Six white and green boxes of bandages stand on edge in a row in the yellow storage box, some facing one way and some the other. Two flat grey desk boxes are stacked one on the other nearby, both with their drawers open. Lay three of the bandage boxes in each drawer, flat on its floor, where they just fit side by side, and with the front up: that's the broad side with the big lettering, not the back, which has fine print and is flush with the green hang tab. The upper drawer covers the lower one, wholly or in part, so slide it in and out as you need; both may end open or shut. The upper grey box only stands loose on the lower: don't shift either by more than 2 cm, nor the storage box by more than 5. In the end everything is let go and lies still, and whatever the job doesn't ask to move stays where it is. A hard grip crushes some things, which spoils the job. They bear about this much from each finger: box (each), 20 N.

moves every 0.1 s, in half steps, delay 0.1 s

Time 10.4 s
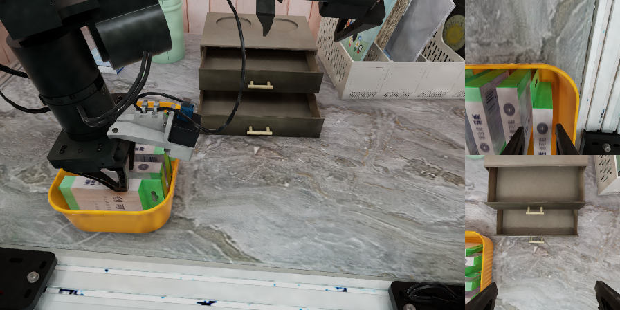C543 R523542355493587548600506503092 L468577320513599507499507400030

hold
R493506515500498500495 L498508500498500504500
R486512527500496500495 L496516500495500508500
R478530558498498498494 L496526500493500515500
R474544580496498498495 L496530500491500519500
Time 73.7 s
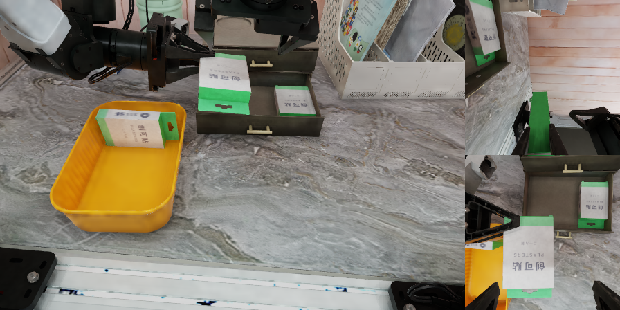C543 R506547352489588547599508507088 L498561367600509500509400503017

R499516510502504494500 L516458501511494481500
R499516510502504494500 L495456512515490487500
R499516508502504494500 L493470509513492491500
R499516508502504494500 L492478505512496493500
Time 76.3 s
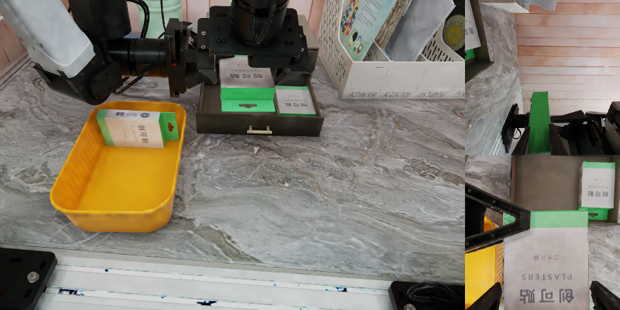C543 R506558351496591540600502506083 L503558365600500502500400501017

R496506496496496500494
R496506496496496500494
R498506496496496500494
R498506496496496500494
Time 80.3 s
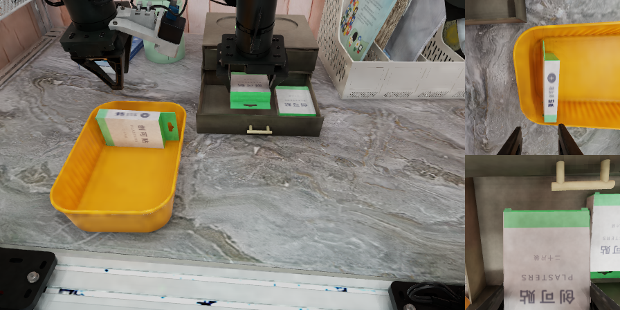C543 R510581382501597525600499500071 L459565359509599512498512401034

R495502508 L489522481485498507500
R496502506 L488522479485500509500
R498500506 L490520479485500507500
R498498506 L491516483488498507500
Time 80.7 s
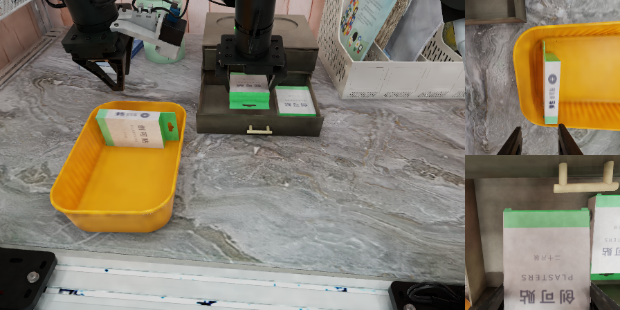C543 R510581382501597525600499500071 L459566359508599511498511401034

R498498504 L493508486492498505500
L497502492
hold
hold
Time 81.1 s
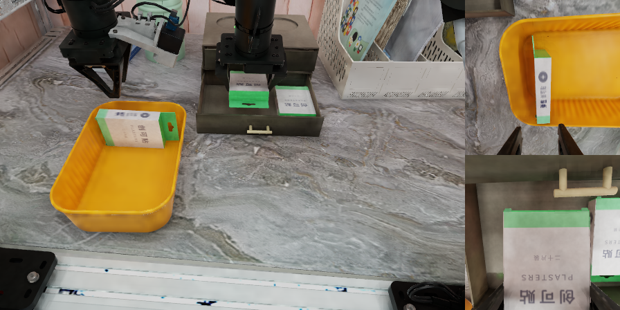C543 R510581383501596526600499500071 L458568357505600506498507400034

hold
hold
hold
hold
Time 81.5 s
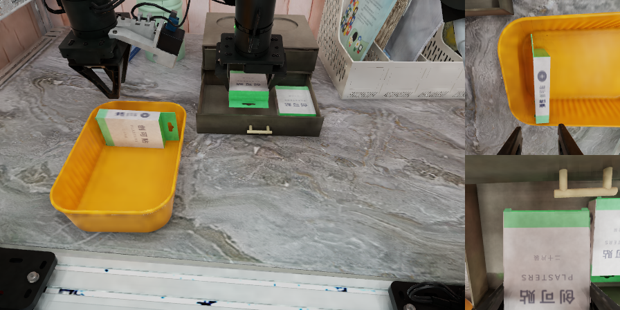C543 R509581383501596526600499500071 L458568357505600506498506400034

hold
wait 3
R487502511500500504500
R472504524503502508500
R441502543514502527500
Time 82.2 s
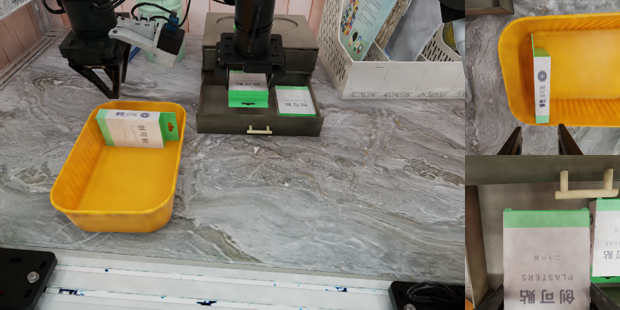C543 R509581384500596527600500500071 L458568357505600506498506400034

R420498550524504546500
R423498542533504566500
R430500529538506579500
R455498511534506574500
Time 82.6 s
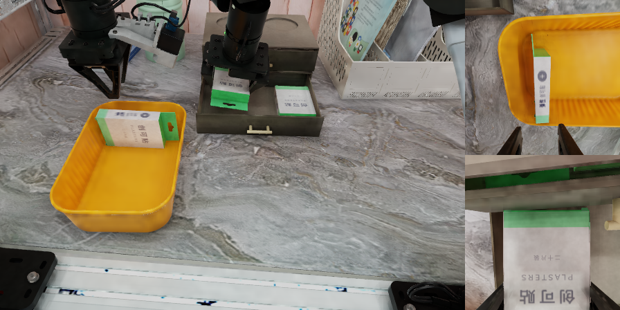C543 R501587388485593534599517499071 L458568357505600506498506400034

R463480517533508568500
R473480514524504546500
R482496503512502525500
R484504495503498514500
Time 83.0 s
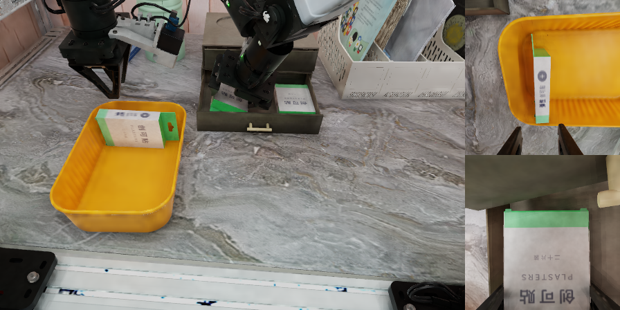C543 R501591388468583545593537497072 L458568357505600506498506400034

R487506487499498508500
R491506487498498506517
R493504486498498504517
R495502486498498504511
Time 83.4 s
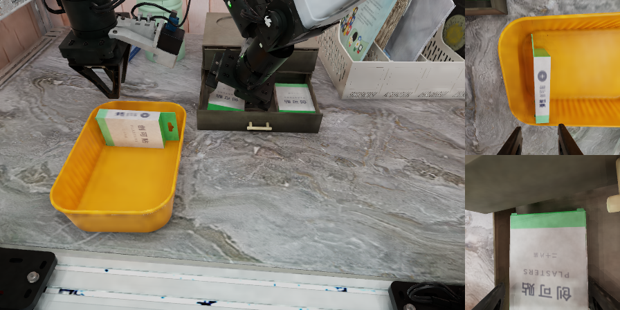C543 R500590389464581546591541498077 L458568357505600506498506400034

R495498486
R481500487498500504500
R465500487
R455498489
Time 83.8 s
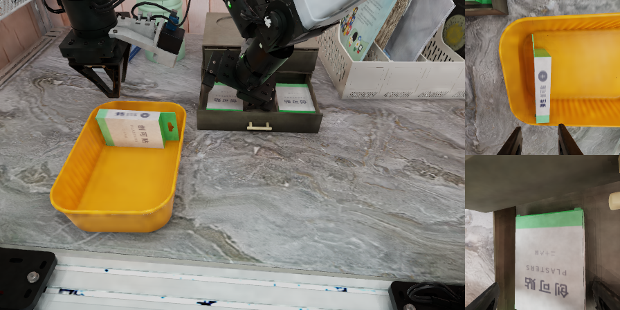C543 R499591389464581546591542498088 L458568357505600506498506400034

R451498494
R467498494
R480498496498498502500
R493498492
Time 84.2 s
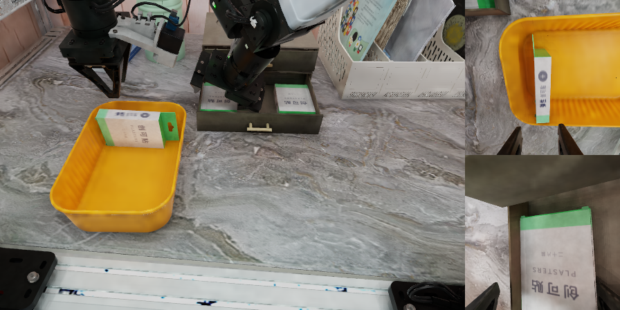C543 R494591388464581546591541498088 L458568357505600506498506400034

R503498492
R511490489498498502500
R519482489
R516466477496498500500
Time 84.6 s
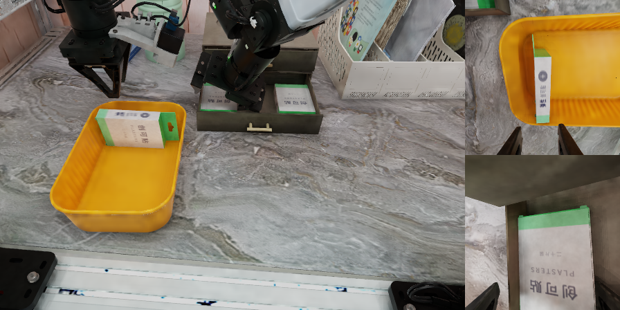C543 R495591388464582546591541497088 L458568357505600506498506400034

R520454468494498498500
R536422449496496494500 L500500502
R553394436495496490500
R591390429498494478500 L514506505502498498500
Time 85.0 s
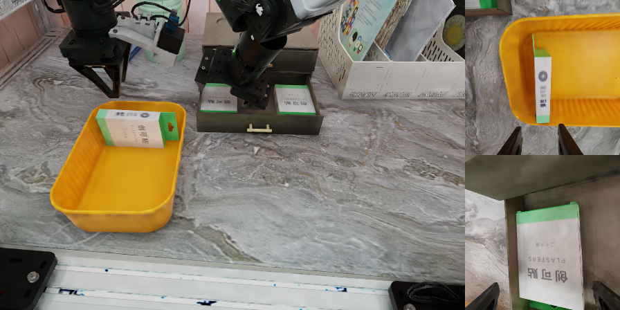C543 R497588386466583543592540496088 L458567357505600506498506400034

R621404429499494464500 L527510508504496498500
R629438434497494456500 L553526508504496498500
R630464442494496450500 L571540509504496498500
R593480459495498458500 L554546504502496500500
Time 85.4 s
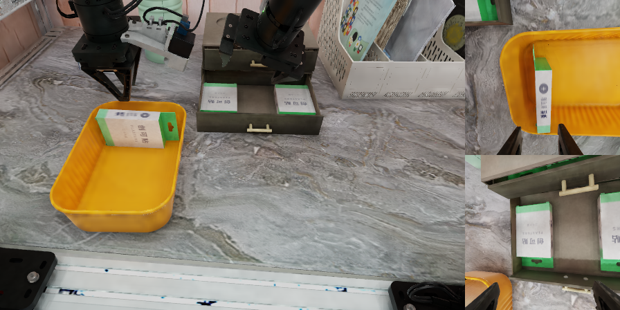C543 R511569377474586544596529499088 L463570357505600506497507400034

R562480471498498468500 L528544500500496500500
R535480483500498480500 L506528500
R519474492505498490500 L494520496
R512476497506498496500 L492516497
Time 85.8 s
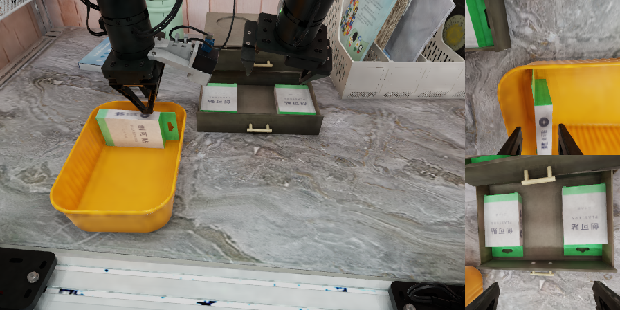C543 R520569373487591540599515498088 L469574357506600507496507400034

R508478497506498498500 L492514495
R506476498 L491514493
R506476498 L491514493
R504476498 L491512493
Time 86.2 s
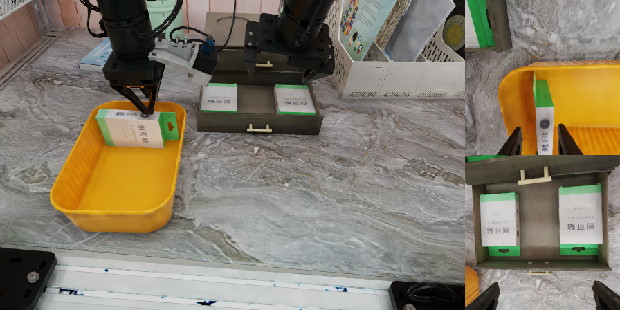C543 R521568373489591540599512498088 L469575357506600507497508400034

R502480500 L494508496
R500490500 L496504498
hold
R498504498
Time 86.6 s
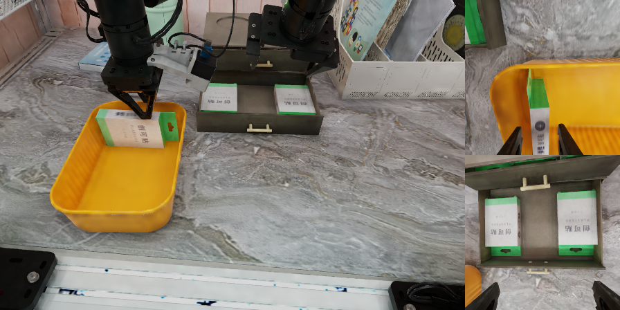C543 R521565373489590543599513499088 L468576357505600506498506400034

R498504500
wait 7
R500500498 L502502502
R500498496 L502504504498500500500
R502492494498500498500 L502510504496500502500
R501486492 L502514504494500504500
R503480492 L504520504494500504500
R503476492 L504522504492500505500
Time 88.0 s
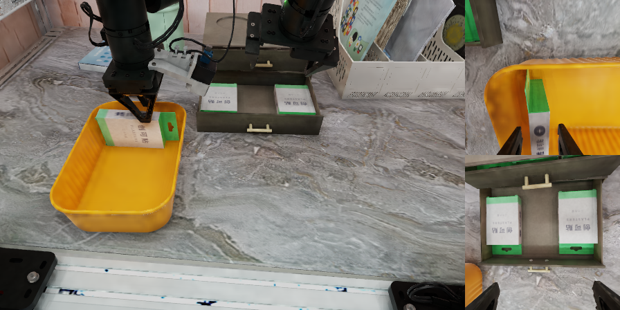C543 R521565373489590542599512500088 L468578357503600504498504400034

R505476490 L505522510492500505495
R505472490 L507522512492500505495
R505470488 L507510514496500502494
R505468488 L509498511500502500494
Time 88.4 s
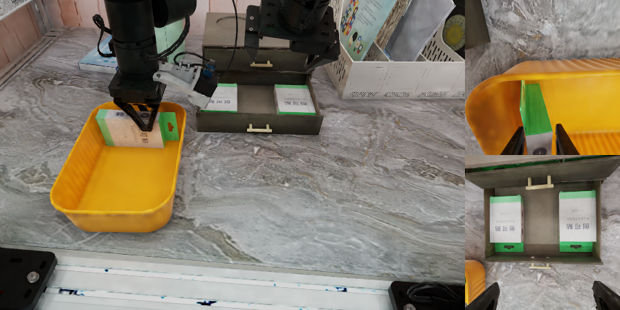C543 R520562372489590542599512501088 L467584357499600498499498400029

R503466488 L509490509502502498494
R503466488 L507490510504502498494
R503468486 L507490508502502498494
R505468484 L506492506502502498494
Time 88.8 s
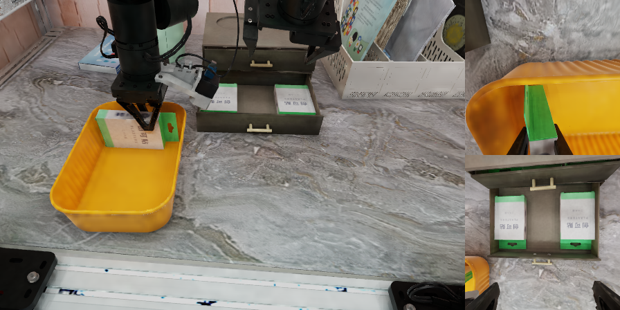C543 R520558371489590541599511502088 L468584357499600498499498400021

R503468484502504500500 L506492506502502498494
R503468486 L502496502500500500494
R503468486 L500496496
R503470486504506500500 L498494494498500502500
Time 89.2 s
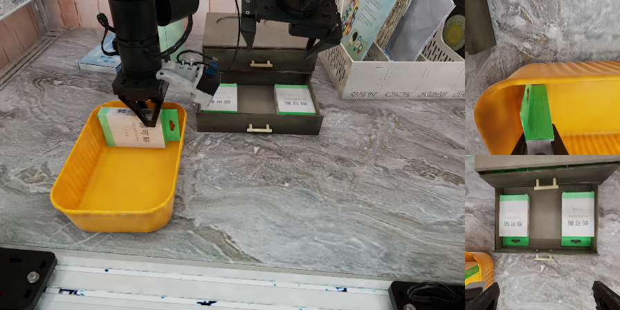C543 R519555369489590542599511503088 L468583358499600499499499400017

R501470484504506498500 L491478487494500504500
R501470482504504498500 L487462483490500507507
R501470484 L487424483490502505500
R503472486502506500500 L487392483492502505500
